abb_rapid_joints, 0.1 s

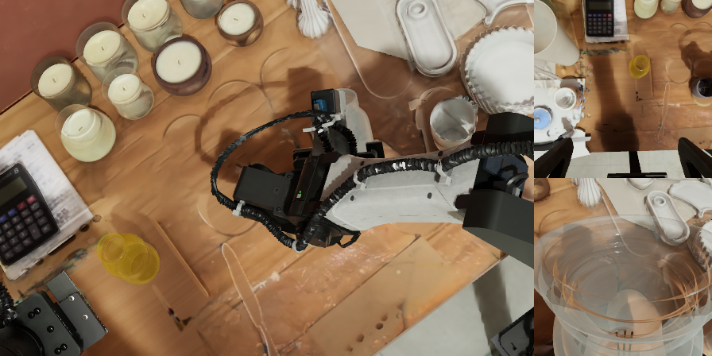R joints 38 101 60 -40 47 68, 329 -124 86, 52 -52 -68, -60 -79 14, 66. L joints 11 78 99 -83 6 11, 284 257 316, 46 -2 -89, -4 -100 0, 93. Camera 6 10 919, 40 -3 -92, -55 -80 -22
T_ROB_R: MoveAbsJ [37.5,100.8,59.6,-40.4,46.9,67.6], vmax, fine, tool0;
T_ROB_R: g_MoveTo 65.9;
T_ROB_L: MoveAbsJ [10.9,78.3,98.6,-83.3,5.9,11.4], vmax, fine, tool0;
T_ROB_L: g_MoveTo 93.3;

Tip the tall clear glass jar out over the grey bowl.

T_ROB_R: MoveAbsJ [40.1,96.3,59.6,-48.0,44.2,70.2], vmax, fine, tool0;
T_ROB_R: g_MoveTo 25.1;
T_ROB_L: g_MoveTo 94.0;
